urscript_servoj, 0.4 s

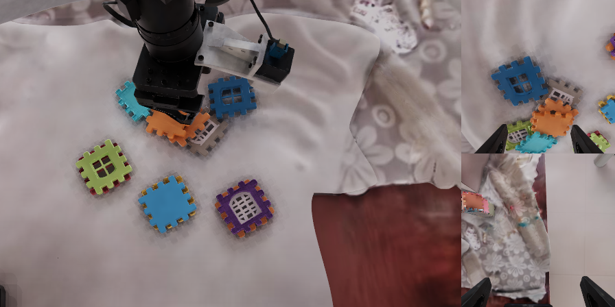R joints -12 76 98 -85 -7 -11, 270 -438 310, 45 2 -89, 1 -100 -2, 95. L joints -54 120 92 -63 5 55, 216 77 51, -9 -3 -100, -94 33 8, 67. Camera -118 13 711, 36 4 -93, -11 -99 -9
servoj([-0.2133, 1.3332, 1.7045, -1.4854, -0.1208, -0.2001]) # right
rq_move(0) # right
servoj([-0.9373, 2.0941, 1.5979, -1.1059, 0.0926, 0.9584]) # left
rq_move(74) # left

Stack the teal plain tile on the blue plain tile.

servoj([-0.8487, 1.9051, 1.3779, -0.9613, 0.0578, 1.4193]) # left
rq_move(72) # left
